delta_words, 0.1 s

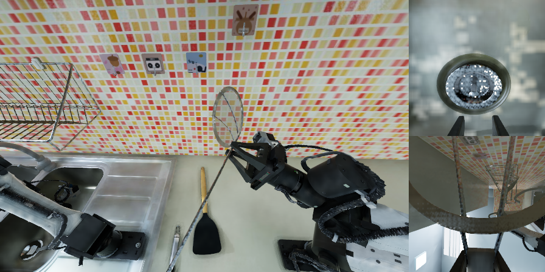R 58 241 212, -87 -28 41, -29 96 5, 26. L -623 673 211, 3 100 1, 100 -2 -8, 27. Camera 565, -2 68 73, 100 3 0

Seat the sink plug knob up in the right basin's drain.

R right 2 up 8 near 1 tipaway 1 tipleft 2 close 26 L left 4 up 7 away 1 ccw 1 tipleft 1 open 1
